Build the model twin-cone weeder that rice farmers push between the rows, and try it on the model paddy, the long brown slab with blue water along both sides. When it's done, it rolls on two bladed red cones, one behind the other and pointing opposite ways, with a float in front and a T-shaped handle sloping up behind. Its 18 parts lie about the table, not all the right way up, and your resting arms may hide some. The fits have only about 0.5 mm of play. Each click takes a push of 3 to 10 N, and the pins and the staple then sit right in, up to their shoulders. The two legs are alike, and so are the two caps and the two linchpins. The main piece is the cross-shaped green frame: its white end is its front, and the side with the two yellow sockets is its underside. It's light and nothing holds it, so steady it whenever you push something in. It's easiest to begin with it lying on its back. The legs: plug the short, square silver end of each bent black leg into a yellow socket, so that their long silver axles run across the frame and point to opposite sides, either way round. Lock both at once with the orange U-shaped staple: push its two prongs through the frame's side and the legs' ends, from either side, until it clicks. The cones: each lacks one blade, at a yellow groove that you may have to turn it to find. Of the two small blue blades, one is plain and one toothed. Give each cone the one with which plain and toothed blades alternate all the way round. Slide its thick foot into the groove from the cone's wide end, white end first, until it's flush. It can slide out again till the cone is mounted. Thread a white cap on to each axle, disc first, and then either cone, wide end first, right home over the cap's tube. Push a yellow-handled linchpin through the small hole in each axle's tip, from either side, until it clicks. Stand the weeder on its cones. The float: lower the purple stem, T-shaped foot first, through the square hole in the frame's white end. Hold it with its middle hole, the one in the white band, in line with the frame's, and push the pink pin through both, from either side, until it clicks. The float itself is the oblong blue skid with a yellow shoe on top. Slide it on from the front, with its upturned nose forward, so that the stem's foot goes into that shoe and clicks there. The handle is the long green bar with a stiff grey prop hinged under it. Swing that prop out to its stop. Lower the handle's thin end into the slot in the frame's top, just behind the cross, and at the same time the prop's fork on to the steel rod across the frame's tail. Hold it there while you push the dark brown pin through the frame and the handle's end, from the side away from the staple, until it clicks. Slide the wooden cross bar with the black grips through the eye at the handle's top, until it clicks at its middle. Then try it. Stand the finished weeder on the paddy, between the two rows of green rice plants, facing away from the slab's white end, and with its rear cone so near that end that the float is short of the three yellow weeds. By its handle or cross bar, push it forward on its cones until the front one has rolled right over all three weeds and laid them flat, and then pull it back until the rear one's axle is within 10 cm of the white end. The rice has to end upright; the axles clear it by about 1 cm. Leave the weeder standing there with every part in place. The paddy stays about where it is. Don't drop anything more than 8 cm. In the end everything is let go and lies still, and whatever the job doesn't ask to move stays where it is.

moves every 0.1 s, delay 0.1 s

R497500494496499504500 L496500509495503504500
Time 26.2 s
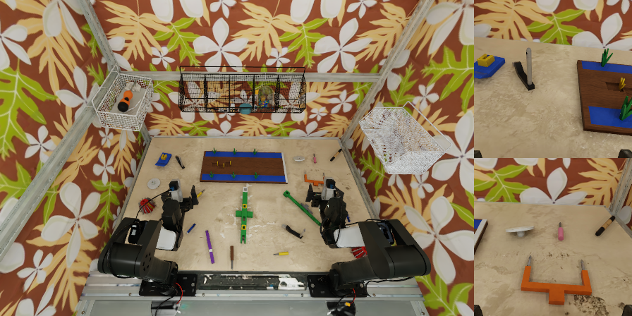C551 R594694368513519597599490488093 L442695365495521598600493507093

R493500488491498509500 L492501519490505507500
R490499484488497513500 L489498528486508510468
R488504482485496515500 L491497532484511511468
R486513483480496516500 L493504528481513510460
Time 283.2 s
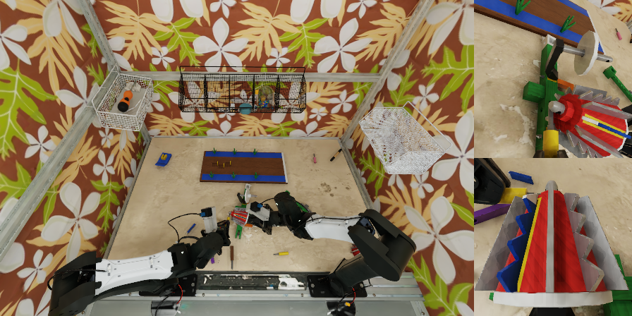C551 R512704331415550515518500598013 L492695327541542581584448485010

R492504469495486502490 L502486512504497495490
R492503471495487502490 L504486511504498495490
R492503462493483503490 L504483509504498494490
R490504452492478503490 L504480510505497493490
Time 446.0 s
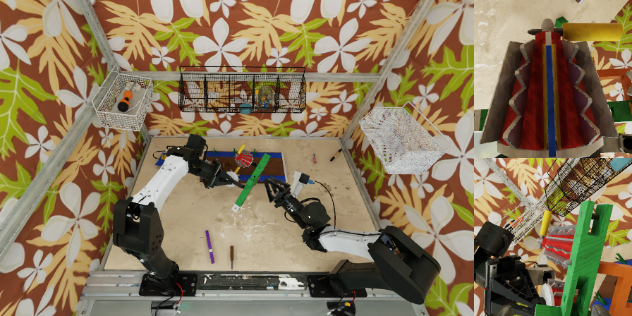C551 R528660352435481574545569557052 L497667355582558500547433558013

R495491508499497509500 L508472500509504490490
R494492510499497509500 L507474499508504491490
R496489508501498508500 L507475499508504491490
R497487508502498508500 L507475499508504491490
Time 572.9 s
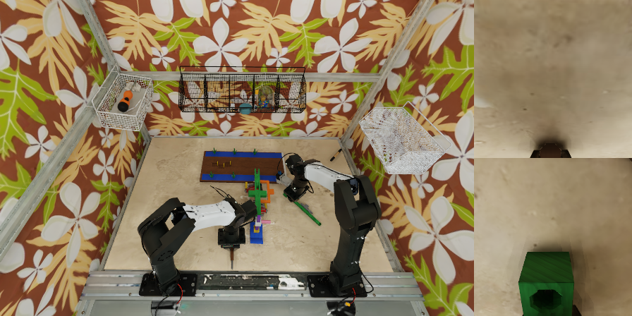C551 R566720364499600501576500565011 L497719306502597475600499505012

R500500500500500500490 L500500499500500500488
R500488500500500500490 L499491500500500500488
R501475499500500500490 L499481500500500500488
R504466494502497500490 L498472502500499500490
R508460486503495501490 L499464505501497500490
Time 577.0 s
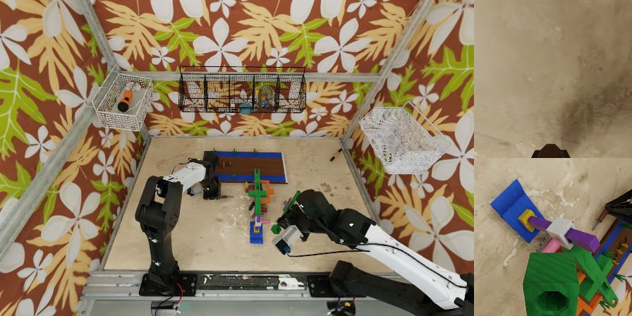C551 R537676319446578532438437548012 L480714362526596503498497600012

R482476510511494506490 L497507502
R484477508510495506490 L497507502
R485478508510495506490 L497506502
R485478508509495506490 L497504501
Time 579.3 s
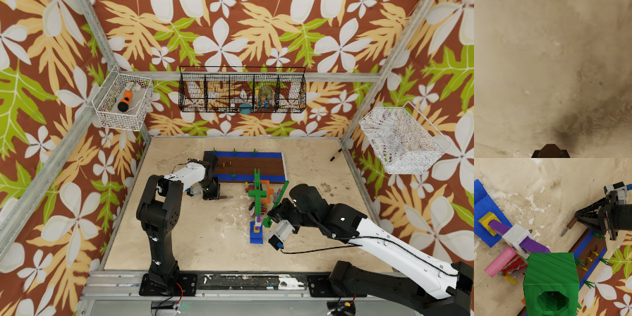C551 R529670323440572536438430536012 L479716363526597502496499600012

R499495499
R500496499
R500496499
R500496499
R500496499
R500496499
R500496499
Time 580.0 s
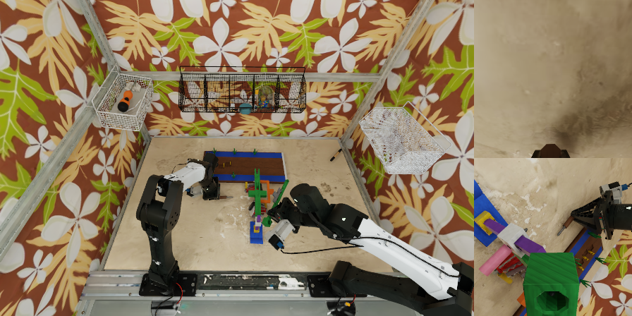C551 R529670323439571536438430535012 L479716363526597502496499600012

R499497499
hold
L500503500
L500505501
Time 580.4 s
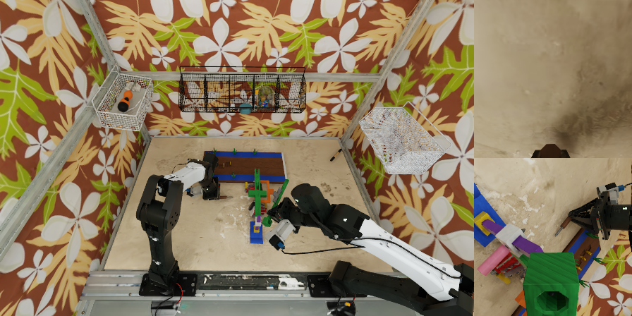C551 R529669323439570536439429535012 L479716363526597502496499600012

L500508501
L501509501
L501510501
L501510501
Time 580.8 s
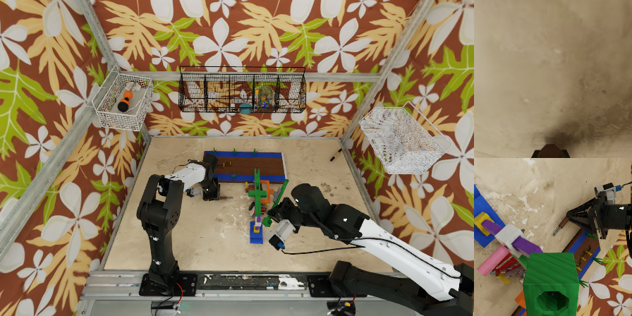C551 R529669323438570536439429535012 L479718363526597502496499600012

L501510501
L501510501
L500509500
L500500500
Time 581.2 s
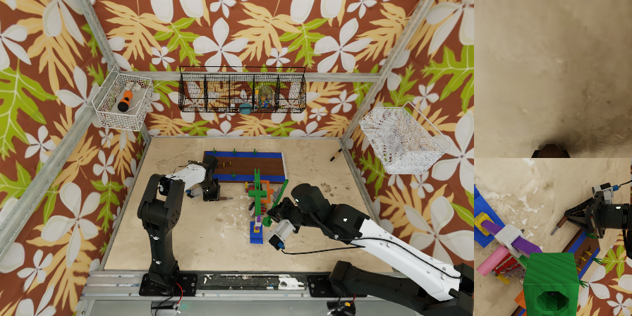C551 R529669323438570536439429535012 L479719363527596502496499600012

hold
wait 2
L500500501501500500520
L501500501501500500520
L501500501500500500517
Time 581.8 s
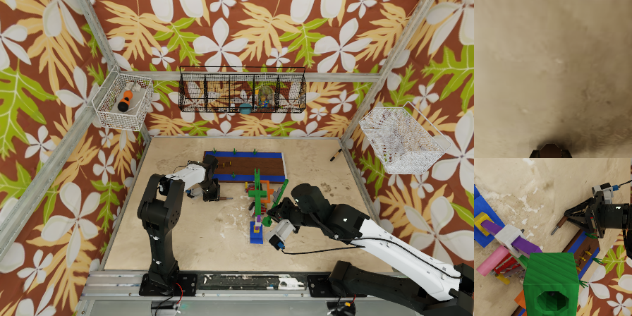C551 R529669323438570536439429535012 L479719363527596503496498600030

hold
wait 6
L500488500
L500475499
L500464500
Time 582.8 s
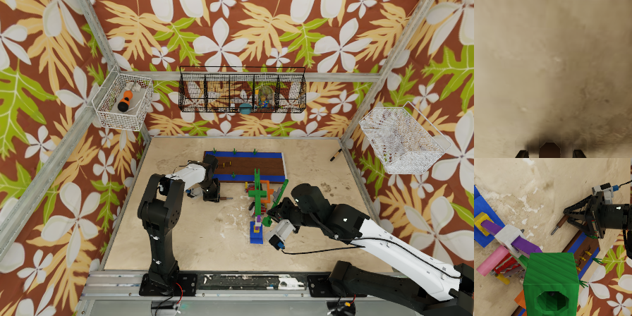C551 R529669323438570536439429535012 L479718363527596501496500600031

L501457499
L505458495504507498500
L510460492507513496500
L515465489509518494500
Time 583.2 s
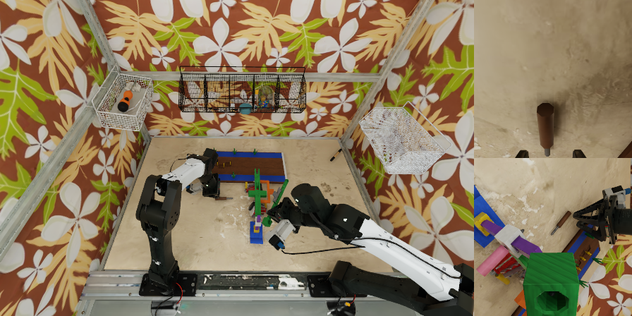C551 R529669323438570536439429535012 L479709363527596501499499600031

L521467488510522493500
L523467489511524492500
L522468489512524492500
L522467491512524492500
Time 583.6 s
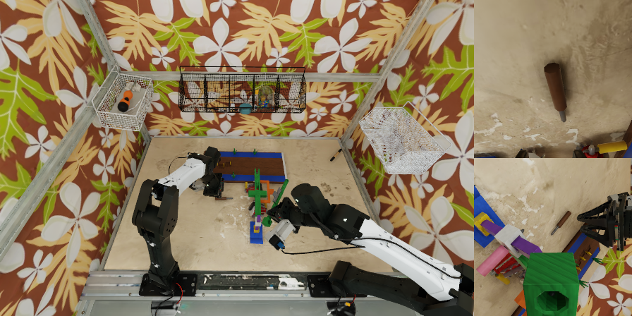C551 R529669323438570536439429535012 L485703360532595501519492598031

L523466491513524491500
L524466491513525491500
L524464491514525491500
L524463492515525491500
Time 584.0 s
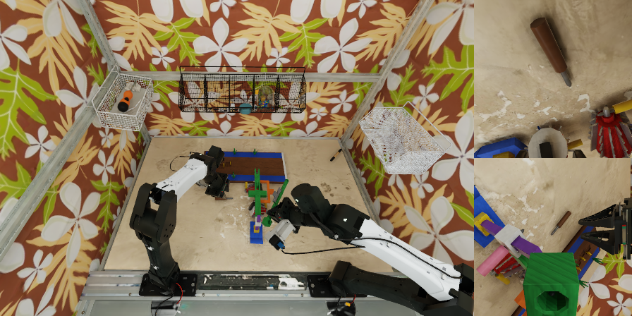C551 R529669323438570536439429535012 L491698357538593501540483590031

L523463492515524490500
L523464492515524490500
L523464491515524490500
L524464491516524490500
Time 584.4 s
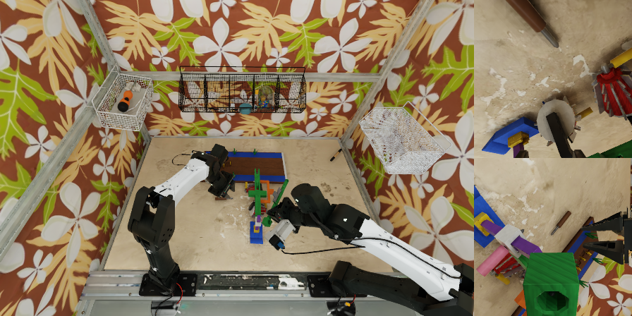C551 R529669323438570536439429535012 L496691354544590500557472577031

L524463491516524490500
L524462491517524489500
L524462491517524489500
L523462490517524489500
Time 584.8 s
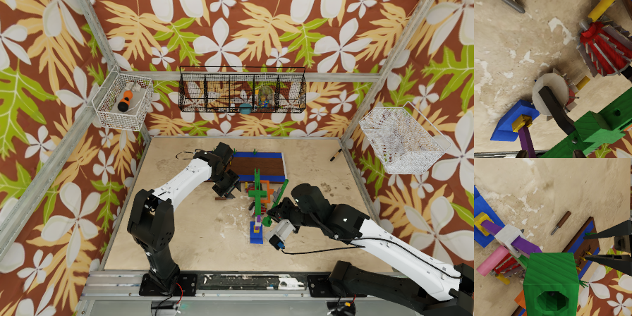C551 R529669323438570536439429535012 L503686351549587499570461560031

L524461490517524489500
L524461490518524488500
L524461489518524488500
L523461489518524488500
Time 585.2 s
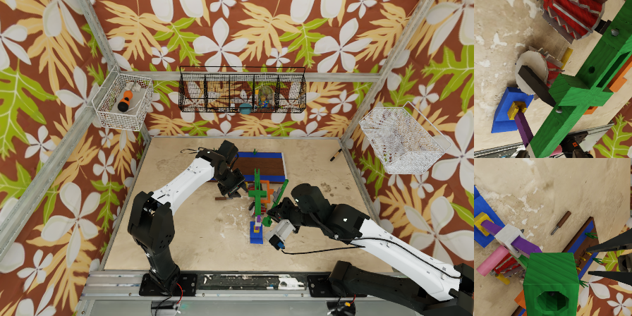C551 R529669323438570536439429535012 L509680348555584497578450539031

L523461490518524487500
L523460490518524487500
L523461489518523487500
L524462488518523487500
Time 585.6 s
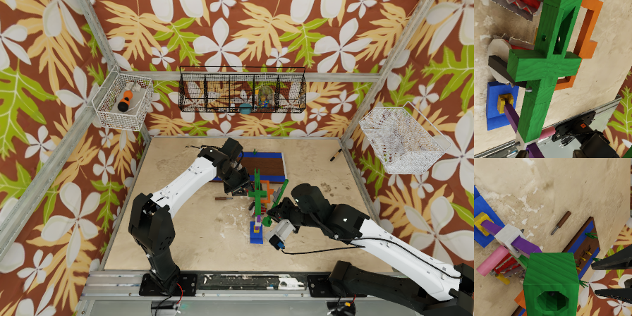C551 R529669323438570536439429535012 L515672346561579495579441515031

L523464488518523487500
L523464488518523487500
L523465489519523487500
L524465489518523487500
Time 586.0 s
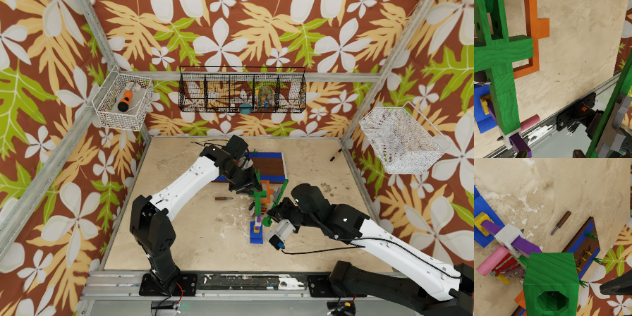C551 R529669323438570536439429535012 L521665343566575493574434491031

L525467489518523487500
L519475492513517489500
L512484494509512492500
L507489497506507494500
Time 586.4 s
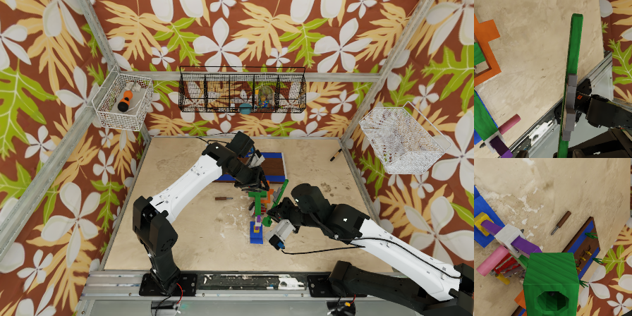C551 R529669323438570536439429535012 L526659340570571490567431472031

L506490499505505495500
L506489499504504495500
L506489499504503495500
L506488500504503494500
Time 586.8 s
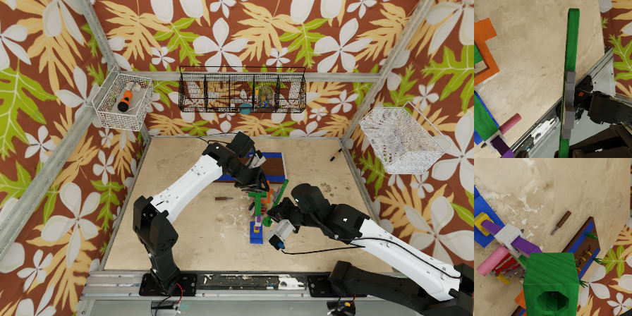C551 R529669323438570536439429535012 L526660340569571489566431470031

L506488500504503494500
L506488500504503494500
L506488500504503494500
L506488500504503495500
L506488500504503495500
L506488500504503495500
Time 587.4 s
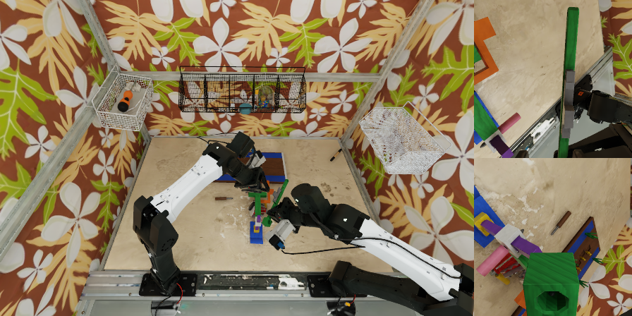C551 R529669323438570536439429535012 L526660340569571488566431470031

L506489500504503495500
L506489501504503495500
L506490501504502495500
L505491500504502495500
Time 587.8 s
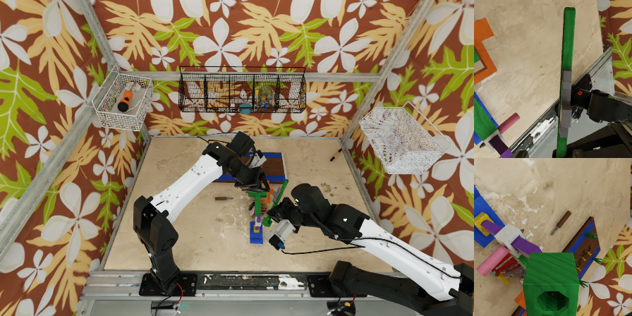C551 R529669323438570536439429535012 L526659340570571488565431469031

L505491500504502495500
L505492500504502495500
L505492500503502496500
L505492500503502496500
L505492500503502496500
L505492500503502496500
L505492500503502496500
L505492500503502496500
L504492500503501496500
L504493501503501496500
L502494501503500497500
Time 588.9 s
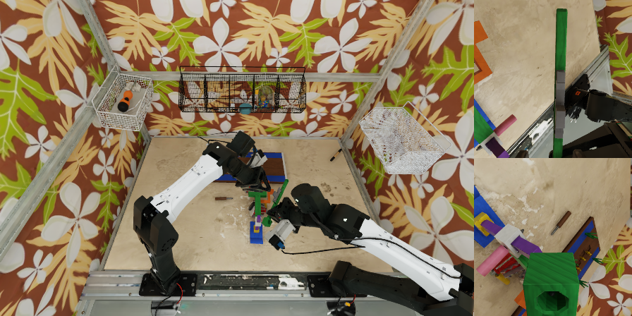C551 R529669323438570536439429535012 L527658340571569488563430468031

L501495500
L500496500
L499497499
L499497499
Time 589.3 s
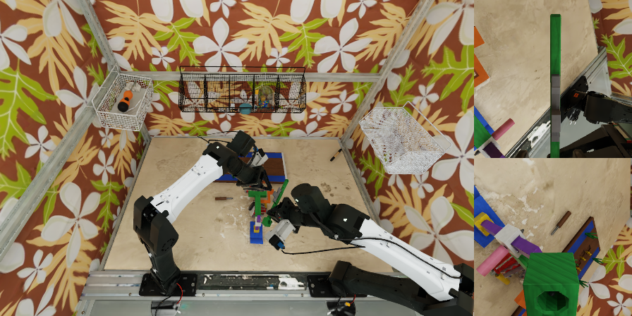C551 R529669323438570536439429535012 L528658340572569489562429467031

L499497499
L506503498
L512508497
L512510497
L511513499499499501500
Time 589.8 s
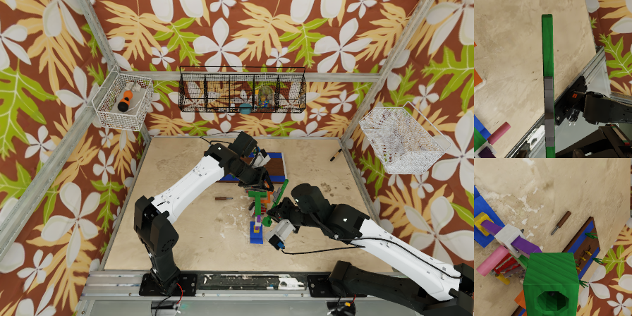C551 R529669323438570536439429535012 L531658339573568488560429464031

L509513502
L509515503499497502500
L508516503499497502500
L506515503499497502500
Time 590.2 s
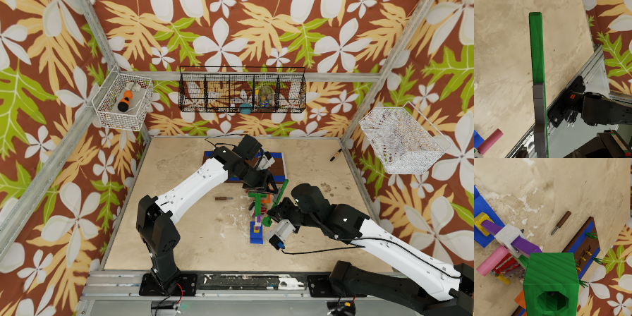C551 R529669323438570536439429535012 L534660338573567487560428464031

L506515504499497502500
L506515504499497502500
L506516503499497503500
L504515503499497503500
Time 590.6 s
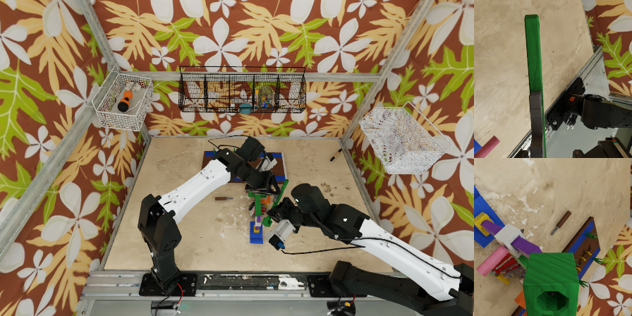C551 R529669323438570536439429535012 L536662338573567487559428464031

L501513503499497503500
L499511504499497503500
L498511504499497503500
L498511504499497503500
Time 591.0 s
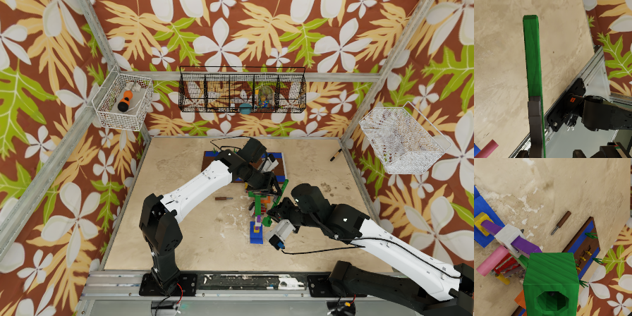C551 R529669323438570536439429535012 L537662338573567487559428464031

L498510504499497503500
L498510503499497503500
L498510503499497503500
L498510503499497502500
L498510503499497502500
L498510503499497502500
L498508503499497502500
L498507503499497502500
L498508503499497502500
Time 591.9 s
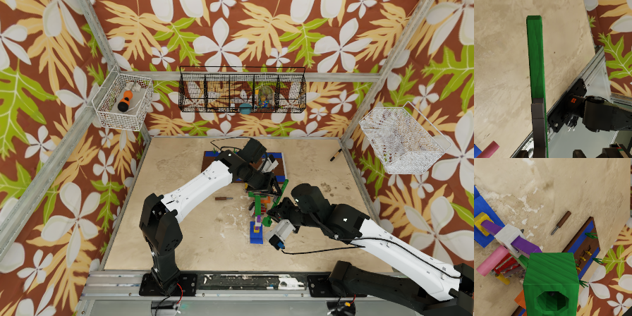C551 R529669323438570536439429535012 L537663338573567488559428464031

L498508503499497502500
L498508503499497502500
L498508503499497503500
L498508503499497503500
L498507502499498502500
L498507502499498502500
L498506502
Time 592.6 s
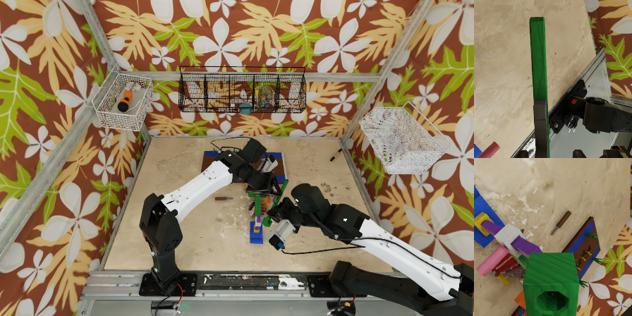C551 R529669323438570536439429535012 L537663338573567488560428465031

L498506502
L498506502
L498506502
L498506502
L498506502
L499505502
L499503502500499501469
L500501502501499500469
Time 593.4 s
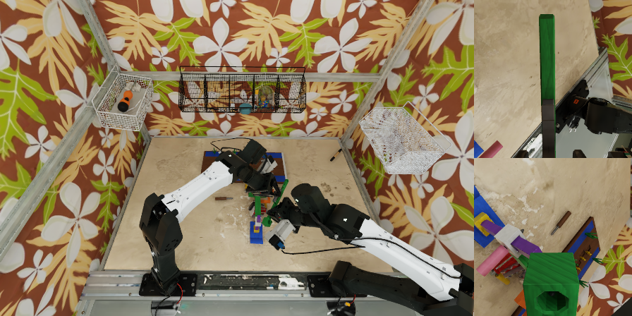C551 R529669323438570536439429535012 L536665338572568488562429466013

L500501501500499500487
L500500501500500500493
L500500501501500500493
L500500501501500500493
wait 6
R500500500501500500520
R500501500501500500520
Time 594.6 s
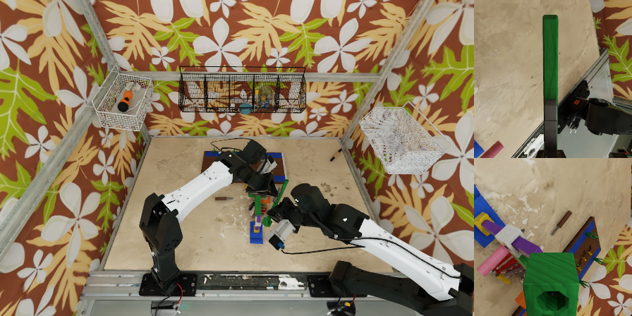C551 R529669323439570536439429535014 L536665339572569489562429467007

R502499499500500500516
R505497497
R513489492 L500499498
R519481487 L500499498
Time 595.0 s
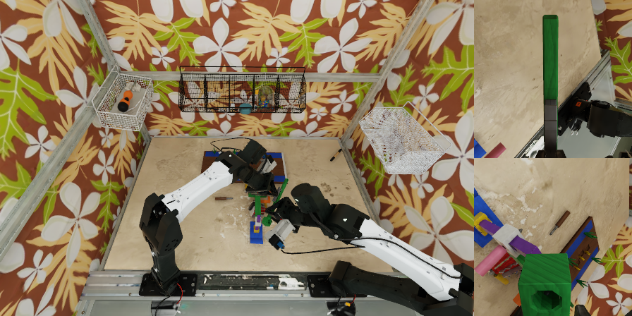C551 R529668323438570536439428535030 L536665339572569490563430466008

R525476484 L500499498
R528477483 L501498499
R522491486498499496500 L501498499
R514502488497498495500 L501498499
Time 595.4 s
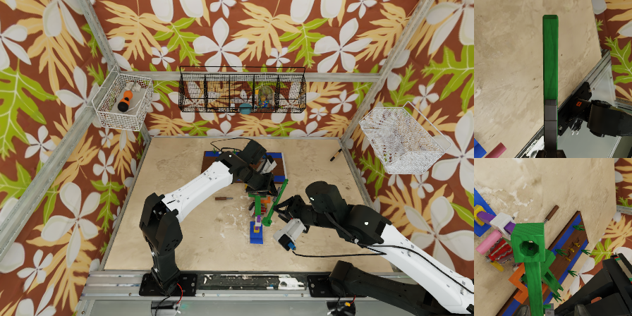C551 R535657320436566539443425533030 L536665339572569490563430466008

R508510492497498495500 L501498499
R506510494497498495500 L501498499
R504507496498499496500 L500498499
R504507496498499496500 L500498499
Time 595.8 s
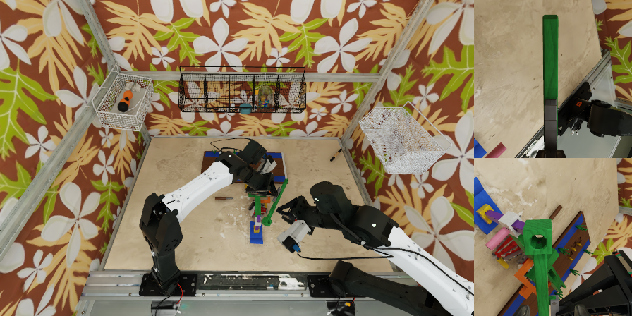C551 R536658319437568537441427534030 L536665339572569490563430466008

R504506497498499497500 L500498499
R504506498499499497500 L500498499
R503505497499499497500 L501498499
R503505497499499497500 L500498499
R503505497499499497500 L500498499
R503505498499499497500 L500498499
R504505498499499497500 L501498499
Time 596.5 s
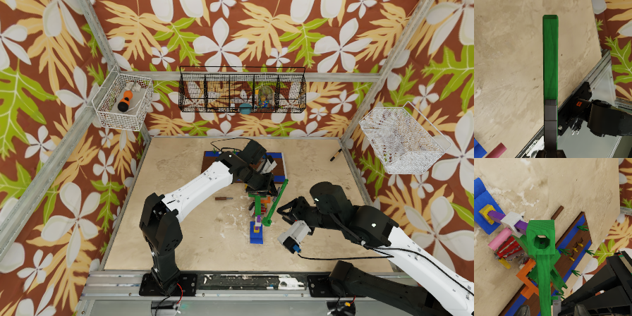C551 R536658318437568537441427534030 L536665339572569490563430466008

R503505498 L501498499
R502504498 L500498499
R502504498 L500498499
R502504498 L501498499
R502504498 L501498499
R502504498 L501498499
R502504498 L500498499
R502503499 L500498499
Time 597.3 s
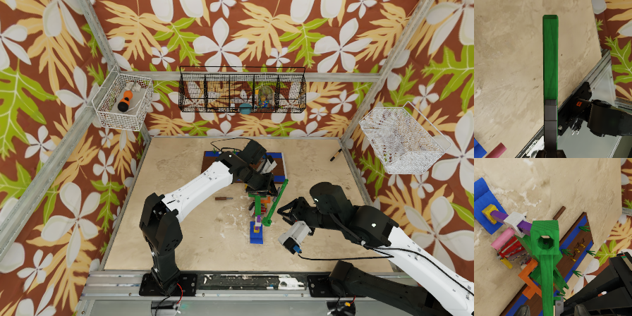C551 R537659318438569536440428534030 L536665339572569490562430466008

R501503499 L500498499
R501502500 L500498499
hold
hold
